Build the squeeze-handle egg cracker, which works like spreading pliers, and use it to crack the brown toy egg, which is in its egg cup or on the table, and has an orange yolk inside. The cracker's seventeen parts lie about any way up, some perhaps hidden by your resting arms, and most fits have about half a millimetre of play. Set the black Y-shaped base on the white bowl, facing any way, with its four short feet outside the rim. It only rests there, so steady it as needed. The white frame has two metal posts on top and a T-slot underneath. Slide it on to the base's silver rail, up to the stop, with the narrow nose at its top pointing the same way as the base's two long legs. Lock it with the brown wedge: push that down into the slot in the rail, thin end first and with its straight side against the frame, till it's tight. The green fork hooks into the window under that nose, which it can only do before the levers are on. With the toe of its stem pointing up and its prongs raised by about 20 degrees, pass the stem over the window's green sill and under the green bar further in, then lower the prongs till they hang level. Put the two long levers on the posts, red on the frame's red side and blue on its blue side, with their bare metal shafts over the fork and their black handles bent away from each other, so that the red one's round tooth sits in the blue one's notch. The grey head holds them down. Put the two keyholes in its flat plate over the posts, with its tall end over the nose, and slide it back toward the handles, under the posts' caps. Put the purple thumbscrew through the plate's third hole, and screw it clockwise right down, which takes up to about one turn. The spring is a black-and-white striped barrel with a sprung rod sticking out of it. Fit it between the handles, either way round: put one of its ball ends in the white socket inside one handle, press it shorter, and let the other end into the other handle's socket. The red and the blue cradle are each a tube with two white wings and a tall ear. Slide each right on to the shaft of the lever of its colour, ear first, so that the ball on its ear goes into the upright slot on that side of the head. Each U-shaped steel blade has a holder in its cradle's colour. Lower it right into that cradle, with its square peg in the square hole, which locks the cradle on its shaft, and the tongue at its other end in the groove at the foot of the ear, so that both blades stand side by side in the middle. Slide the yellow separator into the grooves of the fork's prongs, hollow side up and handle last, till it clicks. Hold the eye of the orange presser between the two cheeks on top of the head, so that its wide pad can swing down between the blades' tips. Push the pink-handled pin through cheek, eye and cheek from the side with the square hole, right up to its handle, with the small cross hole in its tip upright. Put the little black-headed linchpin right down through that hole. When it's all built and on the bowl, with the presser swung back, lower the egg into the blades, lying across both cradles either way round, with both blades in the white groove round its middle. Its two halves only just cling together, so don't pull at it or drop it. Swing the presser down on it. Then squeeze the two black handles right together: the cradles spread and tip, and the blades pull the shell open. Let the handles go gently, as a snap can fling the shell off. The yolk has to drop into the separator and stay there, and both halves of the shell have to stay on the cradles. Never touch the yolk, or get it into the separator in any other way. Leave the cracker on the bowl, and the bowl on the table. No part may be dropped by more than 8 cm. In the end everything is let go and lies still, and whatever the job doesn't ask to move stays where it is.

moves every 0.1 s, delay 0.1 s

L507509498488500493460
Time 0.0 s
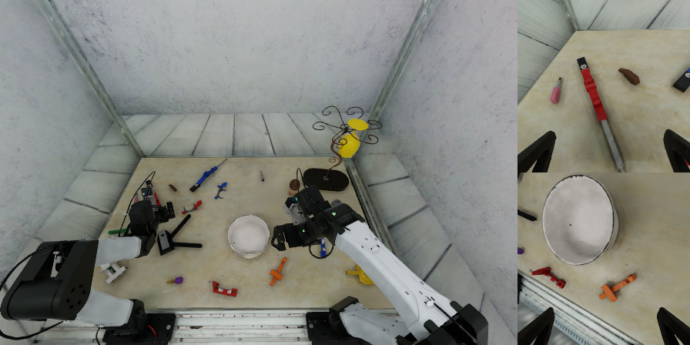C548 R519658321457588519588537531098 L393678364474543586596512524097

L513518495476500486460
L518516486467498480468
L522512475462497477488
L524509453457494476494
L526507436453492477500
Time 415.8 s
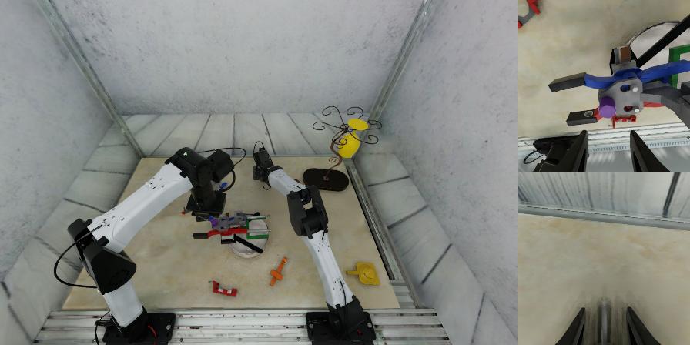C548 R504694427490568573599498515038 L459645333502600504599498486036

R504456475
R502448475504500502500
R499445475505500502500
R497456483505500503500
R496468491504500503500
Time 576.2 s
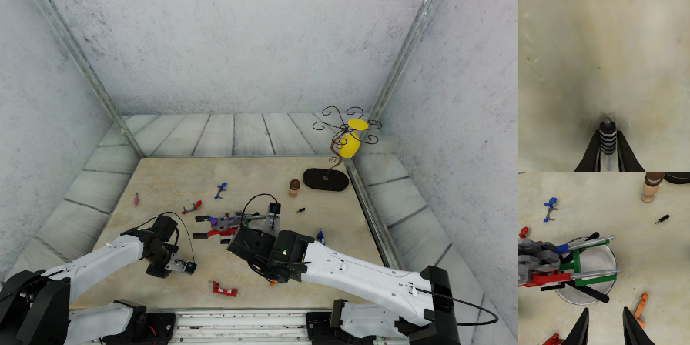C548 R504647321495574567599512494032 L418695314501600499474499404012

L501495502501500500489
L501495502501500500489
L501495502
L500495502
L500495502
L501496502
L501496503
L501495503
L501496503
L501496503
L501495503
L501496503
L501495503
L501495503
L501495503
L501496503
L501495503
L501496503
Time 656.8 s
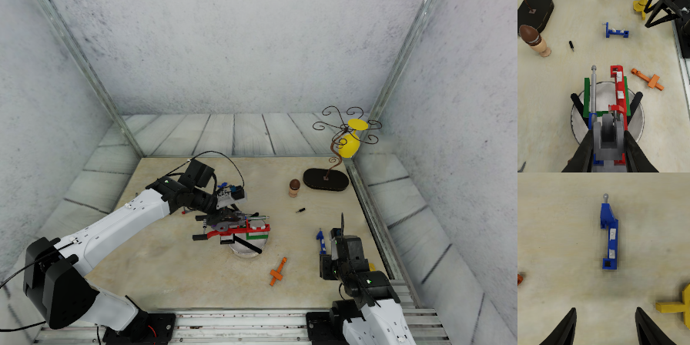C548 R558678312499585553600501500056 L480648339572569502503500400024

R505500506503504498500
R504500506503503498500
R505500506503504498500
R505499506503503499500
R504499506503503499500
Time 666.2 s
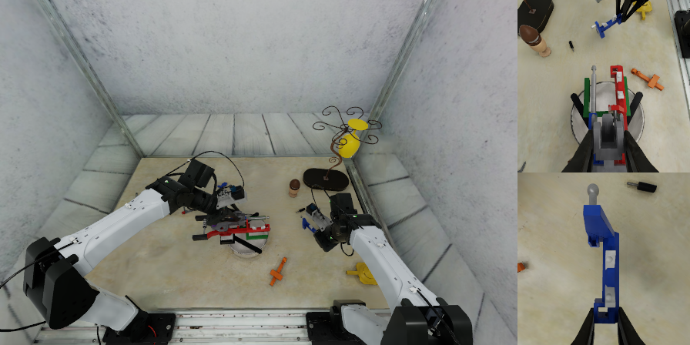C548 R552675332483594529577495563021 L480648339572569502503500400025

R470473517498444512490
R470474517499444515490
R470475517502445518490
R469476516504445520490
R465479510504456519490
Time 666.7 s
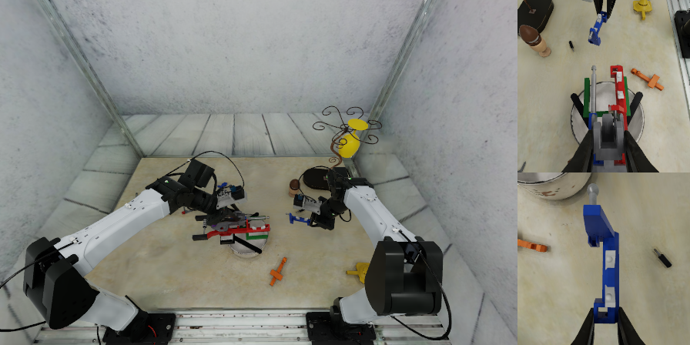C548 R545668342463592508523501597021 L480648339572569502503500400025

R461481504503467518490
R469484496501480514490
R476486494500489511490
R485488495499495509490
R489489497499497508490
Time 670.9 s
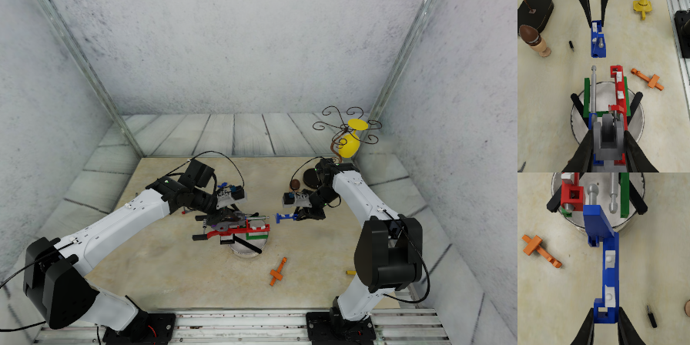C548 R532663343447585494488500599022 L480648339572569502503500400025

R501504500
R501504500
R501504499
R501504499
R501503499
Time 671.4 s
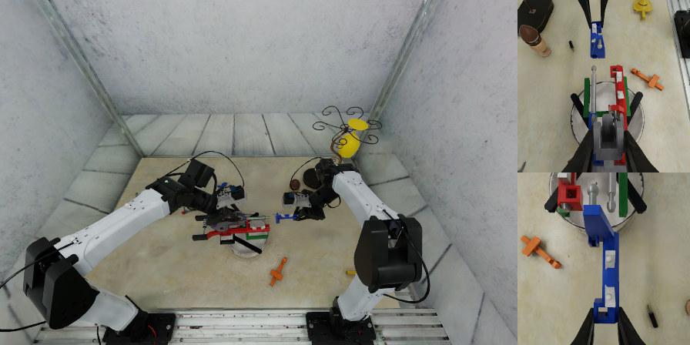C548 R531664343447585494489500599022 L480648339572569502503500400025

R502501500
hold
hold
hold
hold
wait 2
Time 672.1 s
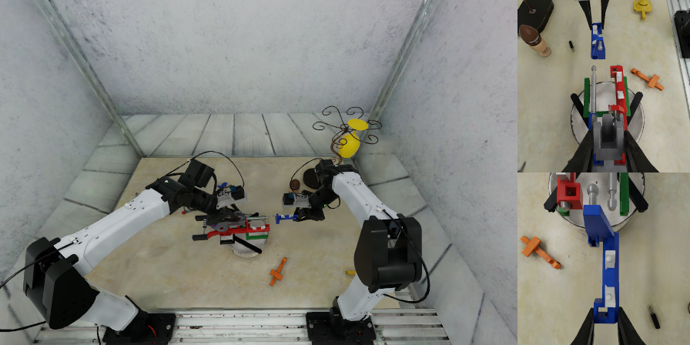C548 R531664343447585494489501599022 L480648339572569502503500400025

R501498501
R501498501
R501498500
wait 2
R497496501500498500490
R492493503500497501490
R492493503500497501490
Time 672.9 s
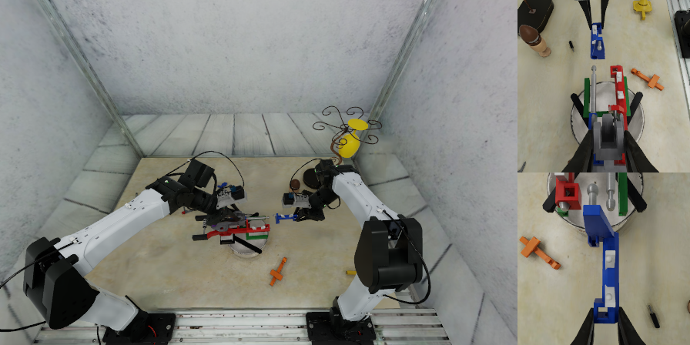C548 R531664343447585495490500599022 L480648339572569502503500400025

R494494503
R497498501
hold
hold
R498500501
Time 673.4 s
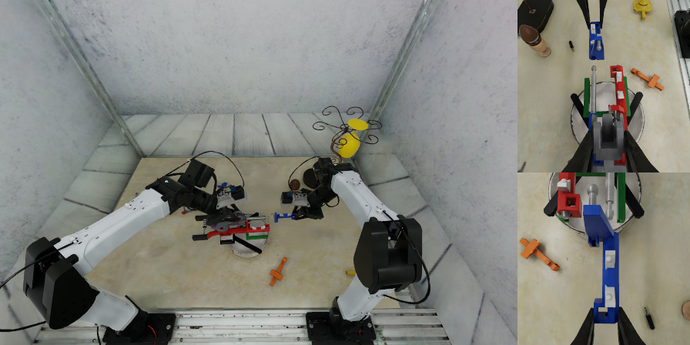C548 R530662344447585495488498599022 L480648339572569502503500400025

R498501501
R498502500
R498502499
R498501500
R498501500
R498501500
R498501500
R498501500
R498501500
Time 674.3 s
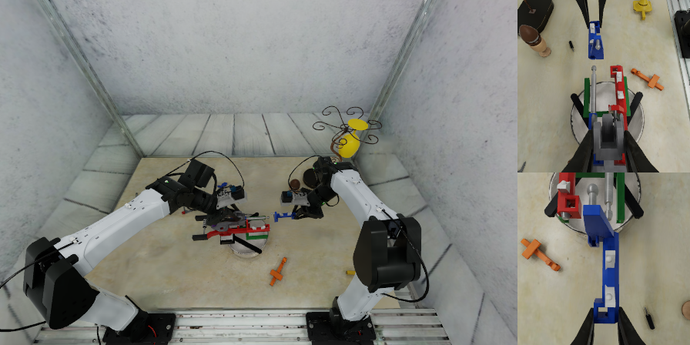C548 R530662344447585494488499599022 L480648339572569502503500400025

hold
hold
hold
hold
hold
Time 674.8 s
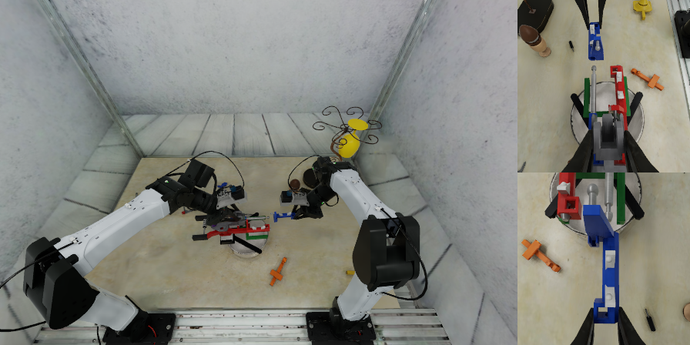C548 R530662344446584493488500599022 L480648339572569502503500400025

hold
R498501499
R495501499
R492502498500502500490
R493502498
R496502499500503500490
hold
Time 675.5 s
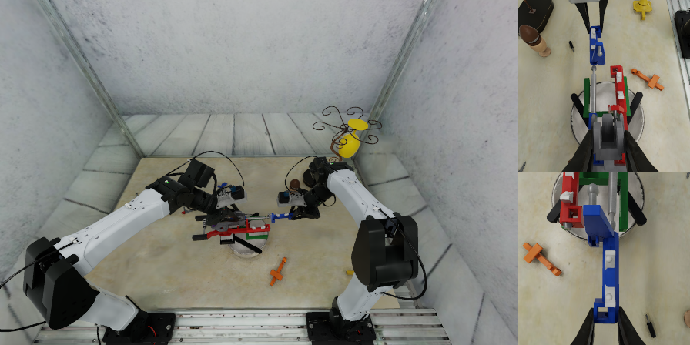C548 R527662343446584492487500599022 L480648339572569502503500400025

hold
hold
hold
hold
R501498500
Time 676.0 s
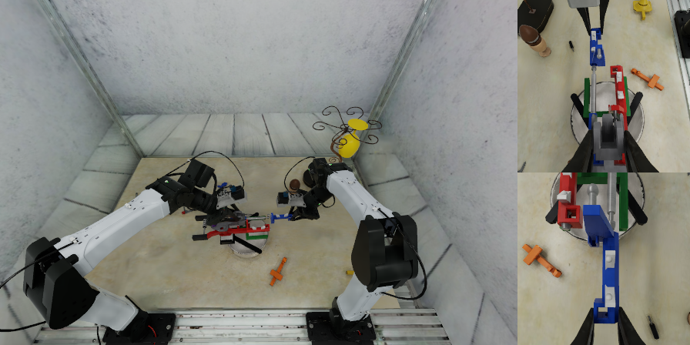C548 R527663343446584492488502599022 L480648339572569502503500400025

R501497501
R501497501
R501498500
hold
R499498500
R498497500502499500490
R495497500
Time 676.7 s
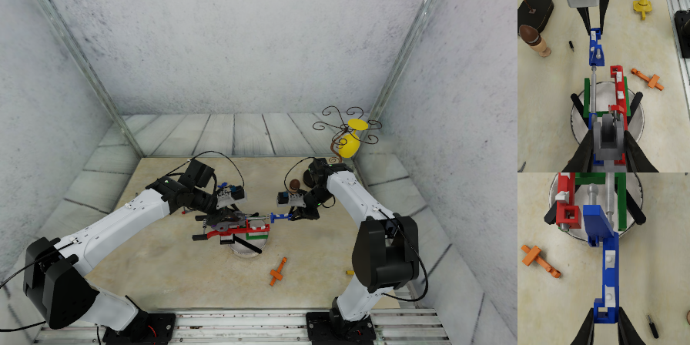C548 R527663343446584493489501599022 L480648339572569502503500400025

R493497499
R494498499
R494498499
R493499500
R494498500
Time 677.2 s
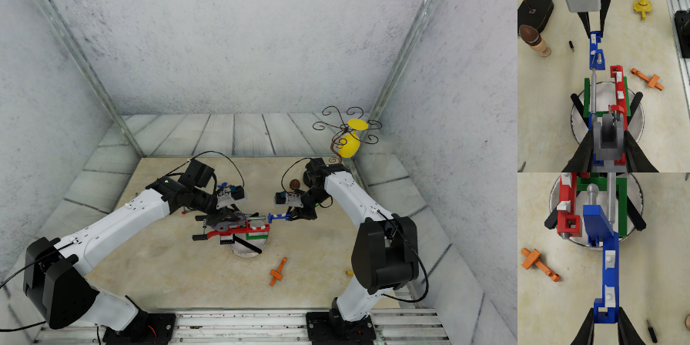C548 R524663343446584494488500599022 L480648339572569502503500400025

R497498500
hold
hold
hold
hold
hold
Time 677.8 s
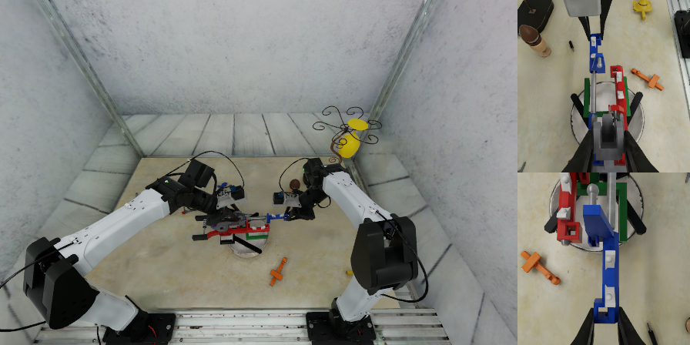C548 R523663343446584494488500599022 L480648339572569502503500400025

hold
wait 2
R501499501500500500509
R501500501
R501500501
R500500501
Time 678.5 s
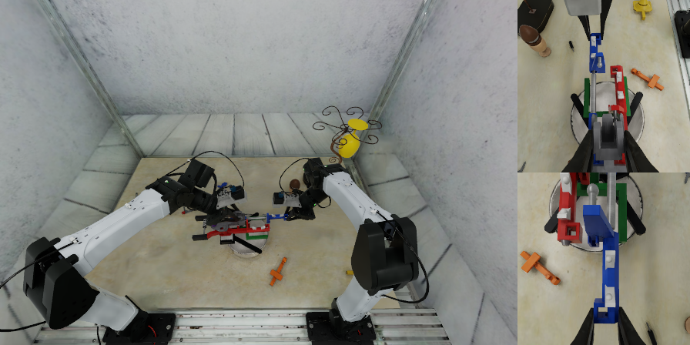C548 R523663343446584494488500599022 L480648339572569502503500400025

R500500501
R501500501
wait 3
R497500500
R492500500
R489500500
R488500500500501500500
R490500500
R491501500
R490501499
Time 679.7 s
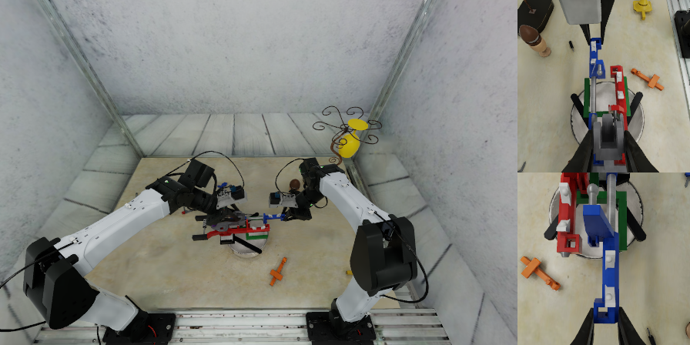C548 R520663343446584494489500599022 L480648339572569502503500400025

R490501500
R493501500
R496501500
R498501500
R498501500
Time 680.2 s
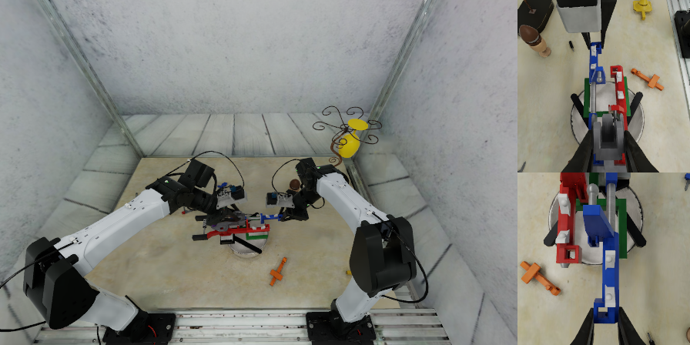C548 R518663342446584494489500599022 L480648339572569502503500400025

R498501500
R498501500
hold
hold
hold
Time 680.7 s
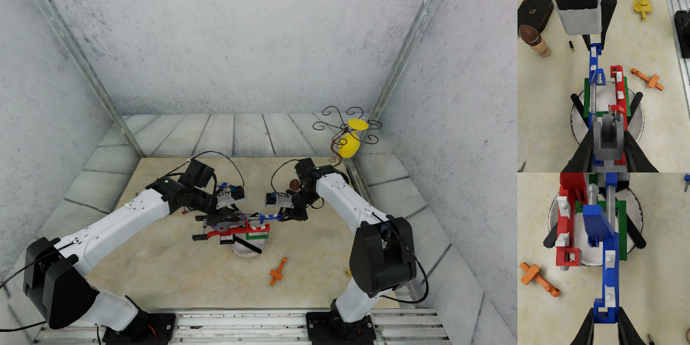C548 R517663342446584494489500599022 L480648339572569502503500400025

hold
R497501500
R493500500
R490500500
R490500500
R492500500
R492500500
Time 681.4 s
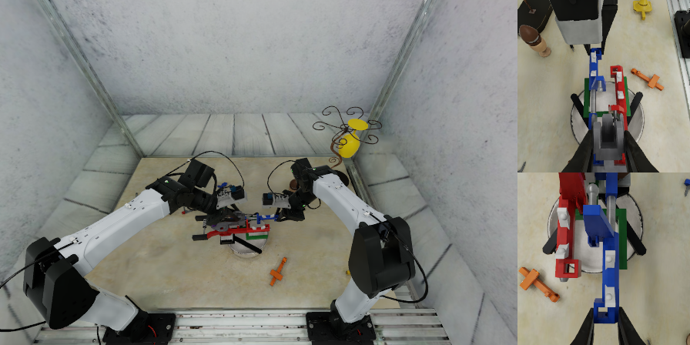C548 R514663342446584494489499599022 L480648339572569502503500400025

R492500500
R492500500
R495500500
R497500501
hold
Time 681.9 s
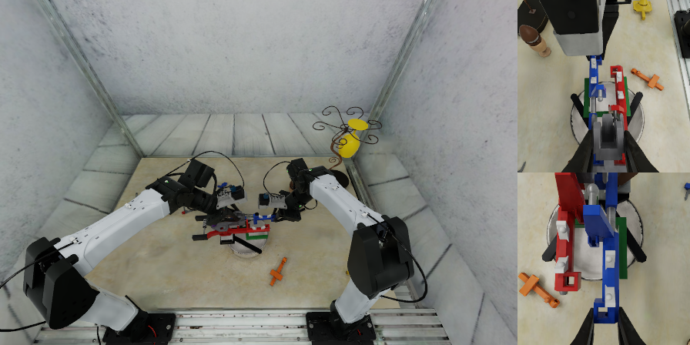C548 R512663342446584495489499599022 L480648339572569502503500400025

hold
R496500501
R493500501
R491500500
R493500501
R492500501
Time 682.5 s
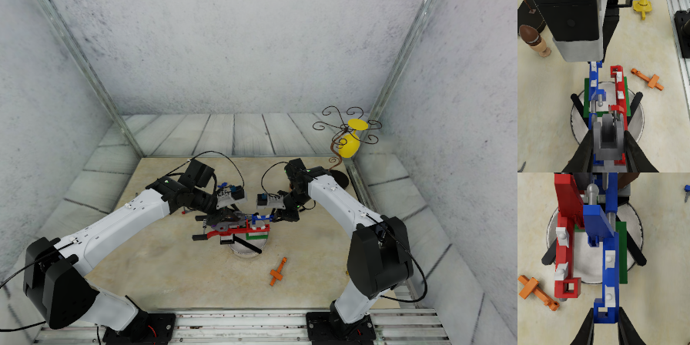C548 R510663342446584495489499599022 L480648339572569502503500400025

R491500501
R490500501
R492500501
R491500501
R490500501
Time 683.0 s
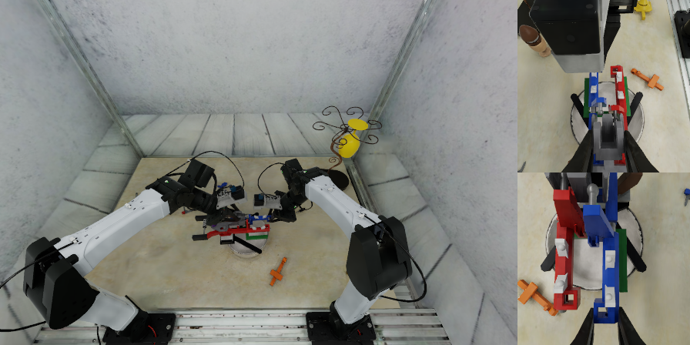C548 R508663342446584496490499599022 L480648339572569502503500400025

R488500501
R489499501
R489499501
R490499501
R490499501499498502500
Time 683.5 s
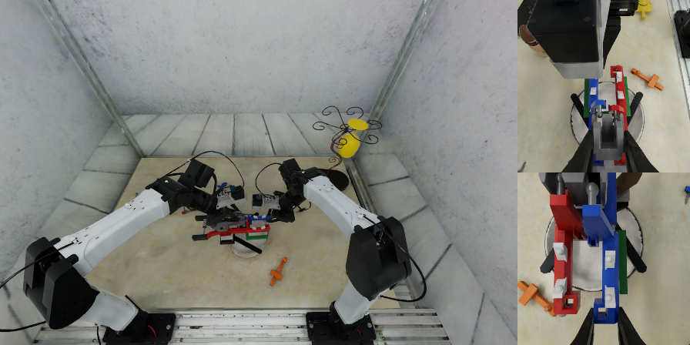C548 R507663342448585496491499600022 L480648338572569502503500400025

R490499501499498503500
R490499501499498503500
R490499501499498503500
R490499501499498503500
R490499501499498503500
R491499501499498502500
R492499501499498503500
R497499501
R498499501
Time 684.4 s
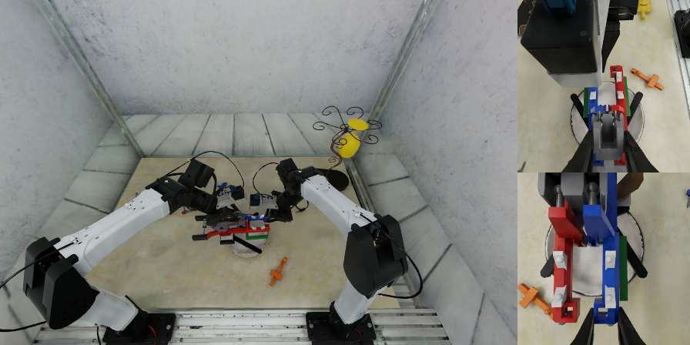C548 R505663342448585495490500599022 L480648338572569502503500400025

R498499501
R498499501
R498499501
R498499501
R498499501
R498498501
R498498501
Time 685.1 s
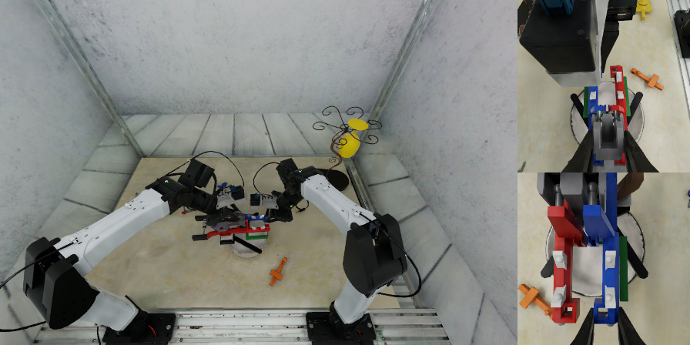C548 R505663342447585494490501599022 L480648338572569502503500400025

R498498501
R498498501
R498498501
R498498501
R498498501
R498498501
R498498500501500501514
R498498500501500501508
R503501500
R510506500500502494500
